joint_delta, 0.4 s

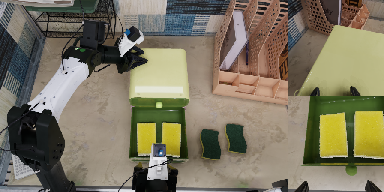R joints 94 99 84 -73 43 95, 99 23 190, 67 8 -74, -1 -99 -11, 72. L joints -14 111 95 -28 51 36, 454 61 239, 26 -86 -43, -96 -29 2, 35. Camera 10 40 858, 43 2 -90, 2 -100 -1

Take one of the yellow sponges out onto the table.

R364503554516399320505 L500514489471476496501
